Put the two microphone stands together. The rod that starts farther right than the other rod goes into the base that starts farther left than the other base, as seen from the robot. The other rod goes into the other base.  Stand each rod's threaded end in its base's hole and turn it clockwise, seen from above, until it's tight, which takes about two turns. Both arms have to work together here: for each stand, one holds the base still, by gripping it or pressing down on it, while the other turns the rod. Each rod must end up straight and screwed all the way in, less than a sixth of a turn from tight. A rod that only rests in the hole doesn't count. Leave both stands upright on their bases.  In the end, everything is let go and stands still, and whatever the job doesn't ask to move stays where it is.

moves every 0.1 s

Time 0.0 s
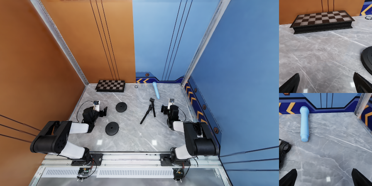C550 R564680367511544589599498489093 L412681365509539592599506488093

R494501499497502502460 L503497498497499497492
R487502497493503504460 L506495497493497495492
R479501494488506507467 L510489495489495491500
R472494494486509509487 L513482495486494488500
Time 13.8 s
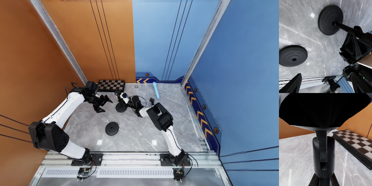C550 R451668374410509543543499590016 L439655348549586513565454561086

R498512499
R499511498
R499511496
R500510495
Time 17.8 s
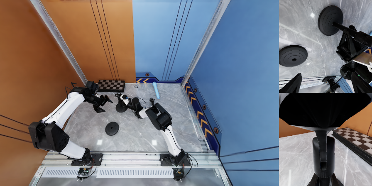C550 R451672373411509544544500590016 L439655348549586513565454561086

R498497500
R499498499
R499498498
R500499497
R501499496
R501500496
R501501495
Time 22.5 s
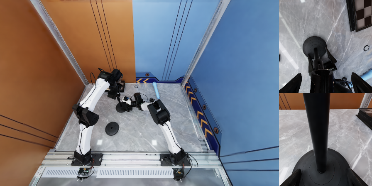C550 R456691373405532505505499600078 L451651376498597525534477591086

R500509497498498499500 L504510494497498504500
R500510497497498499500 L503510494497498505500
R500511497497498499500 L503511495497499505500
R500511497497498499500 L501509495497499505500
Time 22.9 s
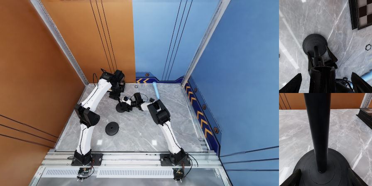C550 R456691372405532504504499600078 L454652375497597524533478592086

R500513496497499498500 L499507496498499504500
R501516496496499497500 L497505497498499504500
R501516496496499497500 L496504498498499504500
R501516496496499498500 L496504498498500504500
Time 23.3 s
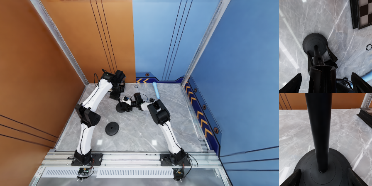C550 R456691372405532504504500600078 L454652375496597524533478592086

R501515497496500498500 L496504497498500504500
R501515497497500498500 L496505496498500503500
R501515497497500498500 L497504497
R501515497497500498500 L498503498
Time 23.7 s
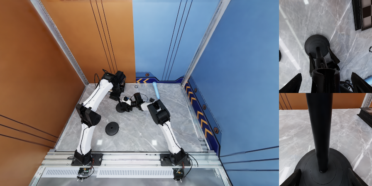C550 R456691372405532503503500600078 L453654374493597522533481592086

R501515498497500498500
R502514499497500497500 L500498500
R502513499497501497500
R503513499497501497500
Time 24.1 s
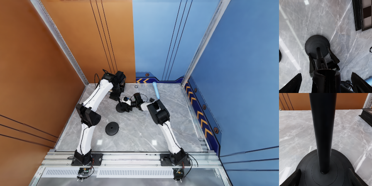C550 R455691371405531501501500600078 L453654374493597522533481592086

R503513499497501497500
R503512499497501497500
R503512499497502497500
R503512499497502497500
R503512499497502497500
R503512499497502497500
R503512499497502497500
R503512499497502497500
R503513498497502496500 L497499500501500500476
R503514498498502496500 L494499501501500501476
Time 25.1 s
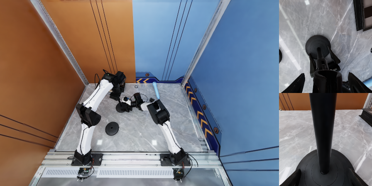C550 R455691371405530501501500600078 L453655373492598521533483593069

R503514498498501496500 L494498501501500501461
R503515498499501496500 L496493503503500500473
R503515498499501496500 L500493502503500500485
R503515498498501496500 L502494499
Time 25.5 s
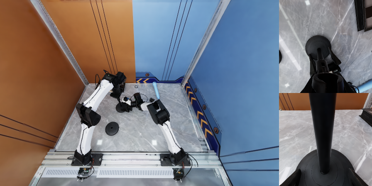C550 R455691371405531501501500600078 L453656374492597521533483593036

R503515497498501496500 L503494498
R503515498498501496500 L504495497
R503515498498501496500 L503495498
R503515498498501496500 L501495499
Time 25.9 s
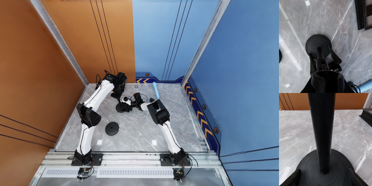C550 R455691371405531501501500600078 L454656373492597521534483592036

R503515497498501496500 L499494500
R503515498498502496500 L499494500
R503515498498502496500 L499494500
R503515498498501496500 L499494500
R503515498498502496500 L499494500
R503515497498502496500 L499495500
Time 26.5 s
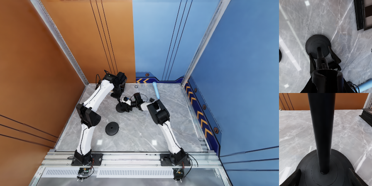C550 R455691371405531501501500600078 L454655373492597522533482593036

R503515497498501496500 L500497500
R503515498498501496500
R503515498498502496500
R503515498498502496500
R503515498498502496500
R503515498498502496500
R503515498498501496500
R503515498498502496500
R503515497498502496500
R503515498498502496500
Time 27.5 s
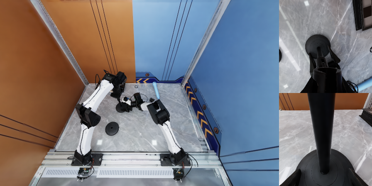C550 R455691371405531501501500600078 L454654373492597523533481592036

R503515498498502496500 L497500502500500500510
R503515498498502496500 L494499503500500500510
R503515498498502496500 L492498504500500500506
R503515498498501496500 L494499503500501500488
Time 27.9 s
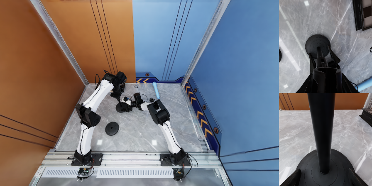C550 R455691371405531501501500600078 L454654373492597523533481592043

R503515498498502496500 L494498503500501500488
R503515498498502496500 L495498503500501500493
R503515498498502496500 L496498503
R503515498498502496500 L496498503
R503515498498502496500 L496498503
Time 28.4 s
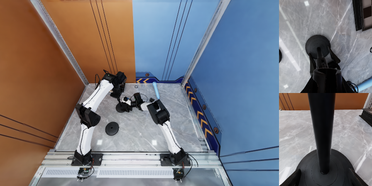C550 R455691371405531501501500600078 L454654373492597523533481592036

R503515498498502496500 L498499502
R503515498498502496500 L501500501
R503515498498502496500 L503501499
R503515498498502496500 L505502498
R503515498498502496500 L505502498
R503515498498502496500 L504502498
R503515498498502496500 L503502498
R503515498498502496500 L502502498
R503515498498502496500 L502502498
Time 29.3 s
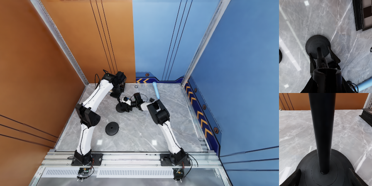C550 R455691371405531501501500600078 L453654373492597522534481592036

R503515498498502496500 L502502498
R503515498498501496500 L502502498
R503515498498502496500 L502502499
R503515498498502496500 L501502499
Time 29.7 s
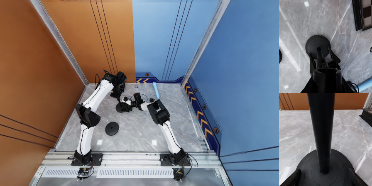C550 R455691371405531501501500600078 L454654373491597523534481592036

R503515498498502496500 L501502499
R503515498498502496500 L501502499
R503515497498502496500 L501502499
R503515498498502496500 L501502500
R503515498498502496500
R503515498498502496500
R503515498498502496500
R503515498498502496500
R503515498498502496500
R503515498498502496500 L503501499
R503515498498502496500 L505501499
R503515498498502496500 L507501499
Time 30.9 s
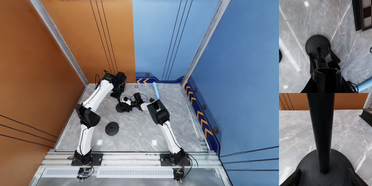C550 R455691371405531501501500600078 L454654373491597523533481592036

R503515498498502496500 L509501499
R503515498498502496500 L508501500
R503515498498502496500 L506501500
R503515498498502496500 L503501501
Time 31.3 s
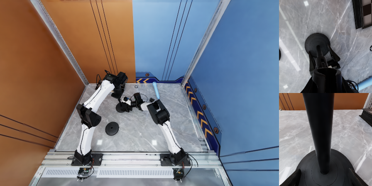C550 R455691371405531501501500600078 L456654373492597523533481592036

R503515497498501496500 L502501501
R503515497498502496500 L501501501
R503515498498502496500 L501501501
R503515498498502496500
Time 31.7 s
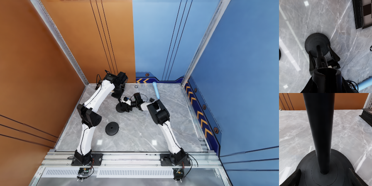C550 R455691371405531501501500600078 L456654373492597523533481592036

R503515498498502496500
R503515498498502496500
R503515498498502496500
R503515498498502496500
R503515498498502496500
R503515498498502496500
R503515498498502496500 L503502501501505500500
R503515498498502496500 L504503502501511500500
R503515498498502496500 L504503500500517501500
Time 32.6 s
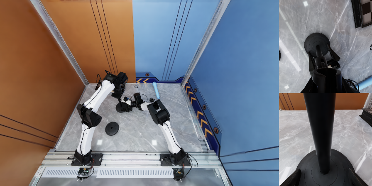C550 R455691371405531501501500600078 L456654373492597524537481591036

R503515498498502496500 L503503499500522501500
R503515497498502496500 L502503498499525501500
R503515498498502496500 L501502498499528501500
R503515498498502496500 L500502497499529501500
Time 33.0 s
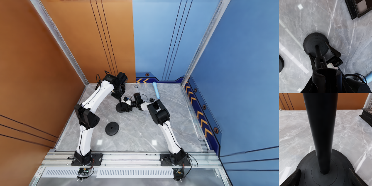C550 R455691371405531501501500600078 L458654373496597526556481580036

R503515498498502496500 L500502496498530501500
R503515498498502496500 L498502496498530501500
R503515498498502496500 L497502496498530501500
R503515498498502496500 L497502495498530501500
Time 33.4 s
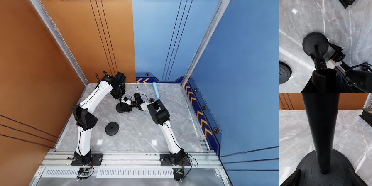C550 R455691371405531501501500600078 L459655372503597525576481563036

R503515497498502496500 L496502495498530501500
R503515498498502496500 L495502494498530501500
R503515498498502496500 L495502494499530502500
R503515498498502496500 L494502494499530502500
